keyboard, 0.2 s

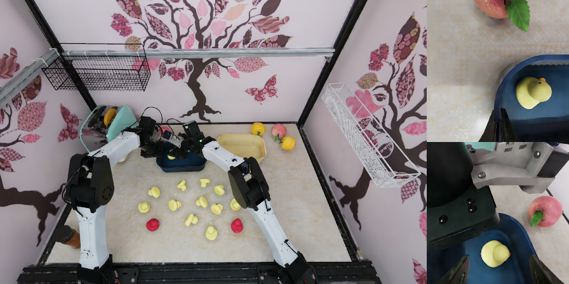R -195 707 567, -75 57 33, 26 -21 94, 71. L -268 745 560, 10 93 34, 99 -12 4, 6. Camera 796, 0 76 65, 100 0 0

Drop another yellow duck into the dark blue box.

R> d26 r4 s15 k1 q1 l3 L> x6
